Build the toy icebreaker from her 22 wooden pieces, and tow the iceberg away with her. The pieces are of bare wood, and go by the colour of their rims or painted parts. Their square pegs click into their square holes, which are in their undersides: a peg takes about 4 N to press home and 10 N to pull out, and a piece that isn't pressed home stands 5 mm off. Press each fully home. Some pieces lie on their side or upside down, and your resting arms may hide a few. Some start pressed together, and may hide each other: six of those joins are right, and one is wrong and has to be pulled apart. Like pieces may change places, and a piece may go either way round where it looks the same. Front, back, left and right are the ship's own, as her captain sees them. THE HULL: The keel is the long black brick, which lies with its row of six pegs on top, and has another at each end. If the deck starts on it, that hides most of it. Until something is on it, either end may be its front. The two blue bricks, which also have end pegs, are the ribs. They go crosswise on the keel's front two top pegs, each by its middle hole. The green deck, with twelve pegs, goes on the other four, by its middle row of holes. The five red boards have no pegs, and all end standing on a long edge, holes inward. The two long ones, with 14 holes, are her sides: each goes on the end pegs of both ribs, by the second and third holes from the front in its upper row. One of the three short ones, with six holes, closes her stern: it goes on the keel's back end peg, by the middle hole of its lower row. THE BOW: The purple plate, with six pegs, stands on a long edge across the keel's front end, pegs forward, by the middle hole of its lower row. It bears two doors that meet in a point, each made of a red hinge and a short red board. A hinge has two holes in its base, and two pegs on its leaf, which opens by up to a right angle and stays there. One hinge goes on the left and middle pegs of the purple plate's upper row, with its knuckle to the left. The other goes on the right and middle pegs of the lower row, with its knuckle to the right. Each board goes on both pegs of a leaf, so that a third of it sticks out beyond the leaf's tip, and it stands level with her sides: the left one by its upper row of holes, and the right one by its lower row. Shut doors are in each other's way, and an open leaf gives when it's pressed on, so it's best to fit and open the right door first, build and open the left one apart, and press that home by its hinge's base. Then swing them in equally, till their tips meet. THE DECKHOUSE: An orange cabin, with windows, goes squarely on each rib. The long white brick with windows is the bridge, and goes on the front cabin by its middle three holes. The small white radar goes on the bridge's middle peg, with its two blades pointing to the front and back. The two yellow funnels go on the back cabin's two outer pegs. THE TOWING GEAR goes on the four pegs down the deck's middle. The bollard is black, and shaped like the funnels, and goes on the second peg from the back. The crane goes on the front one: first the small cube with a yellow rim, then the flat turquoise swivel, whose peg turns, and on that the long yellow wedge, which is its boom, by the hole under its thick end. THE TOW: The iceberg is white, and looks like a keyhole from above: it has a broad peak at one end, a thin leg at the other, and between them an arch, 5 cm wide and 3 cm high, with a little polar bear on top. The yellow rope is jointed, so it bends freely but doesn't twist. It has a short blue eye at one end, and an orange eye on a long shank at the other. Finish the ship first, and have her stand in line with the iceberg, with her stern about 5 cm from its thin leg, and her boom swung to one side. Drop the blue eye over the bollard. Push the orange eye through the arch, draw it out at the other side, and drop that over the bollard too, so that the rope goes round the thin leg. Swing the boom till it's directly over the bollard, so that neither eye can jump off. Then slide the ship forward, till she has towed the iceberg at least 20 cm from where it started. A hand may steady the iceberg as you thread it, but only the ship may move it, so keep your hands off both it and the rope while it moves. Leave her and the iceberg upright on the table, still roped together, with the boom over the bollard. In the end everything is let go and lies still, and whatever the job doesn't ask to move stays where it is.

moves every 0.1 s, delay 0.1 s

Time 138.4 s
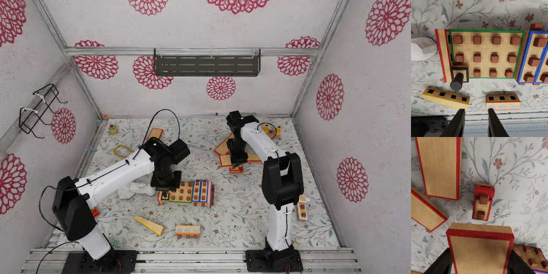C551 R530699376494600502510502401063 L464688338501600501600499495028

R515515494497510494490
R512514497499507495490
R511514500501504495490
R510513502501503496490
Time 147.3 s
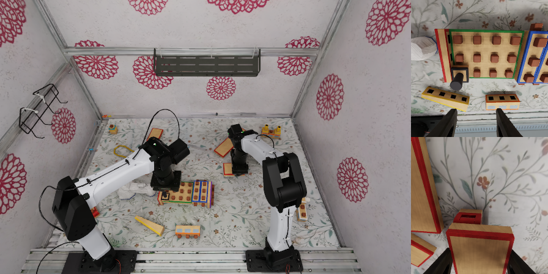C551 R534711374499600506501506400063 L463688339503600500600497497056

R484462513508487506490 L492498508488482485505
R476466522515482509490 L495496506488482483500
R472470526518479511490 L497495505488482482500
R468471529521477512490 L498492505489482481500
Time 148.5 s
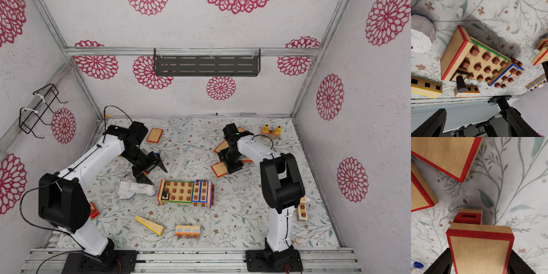C551 R519710376478597512550522416063 L451683351552585488574463557071

R462448532533475513490 L493474512495483476500
R462447531534474513490 L492472512496483476500
R462445530534475513490 L491471512496483476500
R462443530535475513490 L490468513497483476500
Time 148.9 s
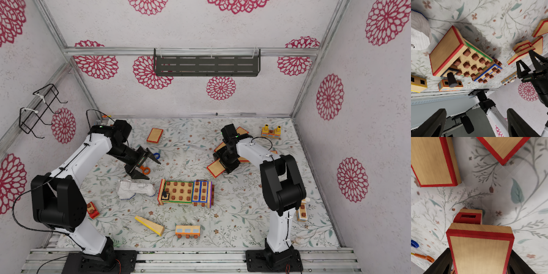C551 R513709378469593518564535432063 L445678356568573496554455571071

R461441529535475513490 L488467513498484475500
R462439528536475513490 L486466513499484475500
R468441527532481512490 L493473508500489480500
R468439525533481512490 L493472508501489480500
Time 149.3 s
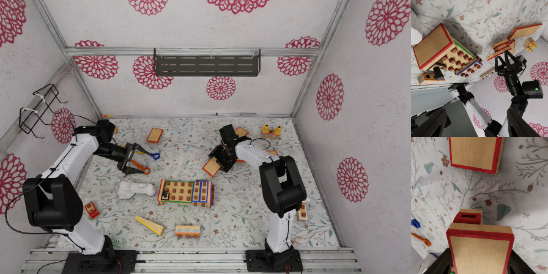C551 R507707380460589523574546451063 L439673361580560507531449580071

R467437524534480512490 L508480507501492482500
R465435523536478512490 L519487509501492484500
R469436522532482512490 L520490507502495488500
R474439522528487511490 L516488507503497490500
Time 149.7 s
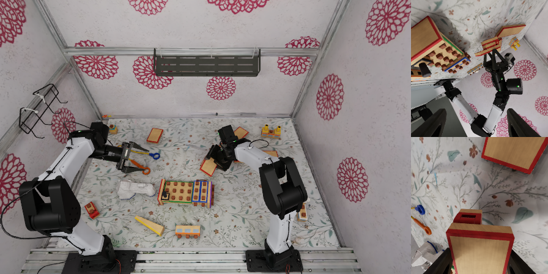C551 R503705380453585526578553467063 L440672362584553513520448583071

R474437521530486512490 L509485506504498492500
R470435519533483512490 L506486503503499493500
R472436519531485512490 L505487500502500494500
R475436519528489511490 L504488499502501495500
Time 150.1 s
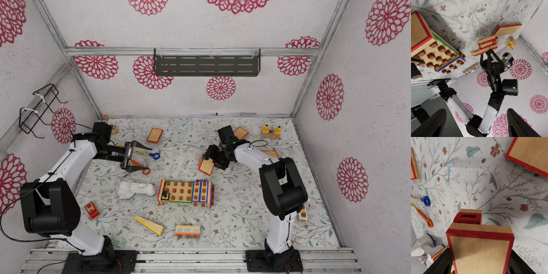C551 R500703381448581528580558483063 L442671364586549515516446583071

R475435519530488512490 L504490498502501496500
R474433518531486512490 L503493499501501497500
R472433516532485512490 L502495499
R475434517529488512490
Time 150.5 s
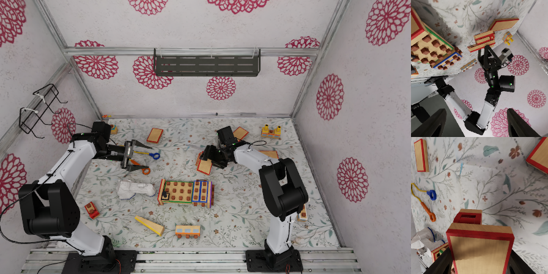C551 R498702381444578529580560492063 L443669363587546515515445582071

R478436517526491511490
R479436516526491511490
R478435516528490511490
R476433515529489512490
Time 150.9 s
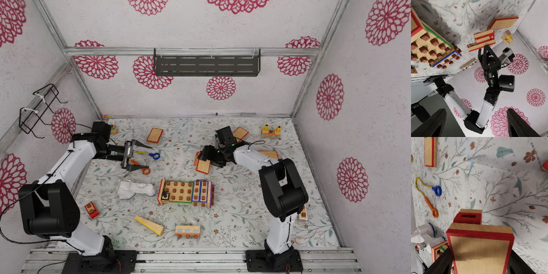C551 R496701381441575530579561502063 L443669363588545515514444582071

R476432514530488512490
R477432514529489512490
R479434514527491512490
R481436515525493512490
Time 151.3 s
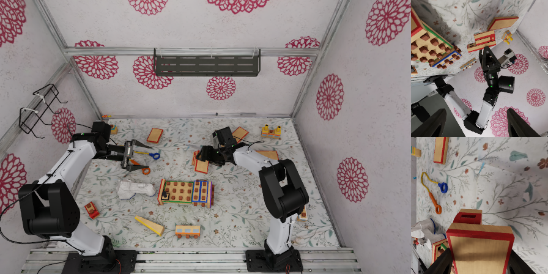C551 R494699381438572531578562512063 L443669363588545515514444582071

R482438514523494511490
R483438514522495511490
R484438514522495511490
R484438514521496511490
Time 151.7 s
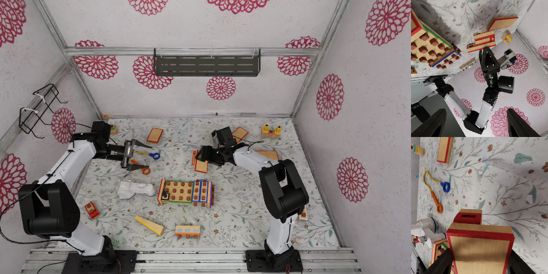C551 R493698381437571531577562515063 L443668363588545516514444582071

R485442514520496510490
R488452514517498509490
R491467513513499506490
R495481511508500504490
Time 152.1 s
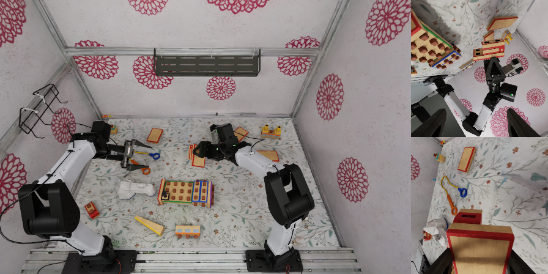C551 R490686383431561538572565526063 L443668363588545515514444582071

R497491508505500502490
R499496505
R500499503
hold
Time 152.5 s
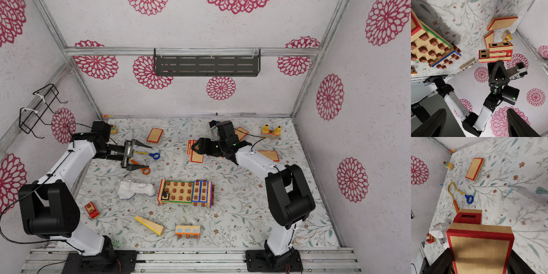C551 R489683385430558541570565529063 L443668363588545515514444582071

R501502501
R501502500
R501502500
R501502500
R501502500
R501502500
R501502500
R501502500
R496498498505496500490
R491493496511491500490
R486488494517487501490
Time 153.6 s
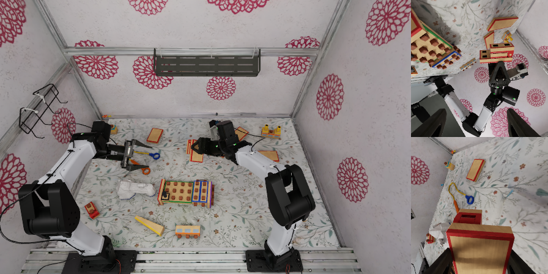C551 R488682385429557541570564533063 L443669364588546515515444582071

R483486491520484501490
R482485487521482502490
R484485485522482502490
R485483484523482502490
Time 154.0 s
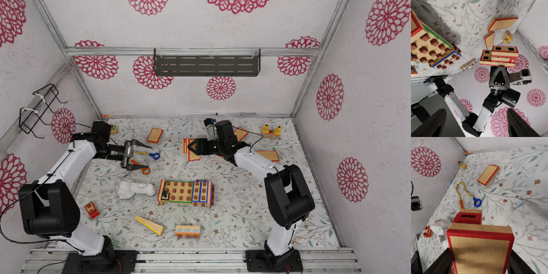C551 R484679384422549540563556554063 L443669364588546515515444582071

R485481483524483502490
R484479483525483502490
R485479482525483502490
R487480481525484502490
